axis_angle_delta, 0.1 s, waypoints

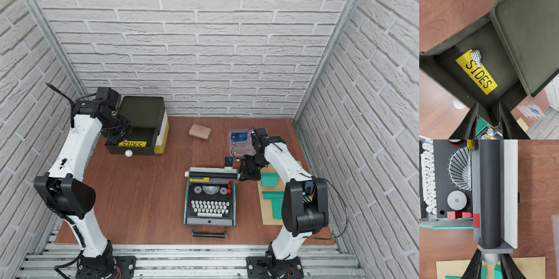R 313 -202 117, 1 37 -93, 100 -5 -1, 22. L 428 272 247, 38 -6 -92, 76 -54 35, 32. Camera -124 -56 905, 63 -1 -78, 0 -100 1

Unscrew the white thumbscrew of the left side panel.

right position: -0.3 -6.1 -0.2; rotation: -0.97 -0.06 0.22 1.5; gripper: 1.0
left position: -3.1 -3.7 0.1; rotation: 0.33 0.00 -0.94 30.5; gripper: 3.2
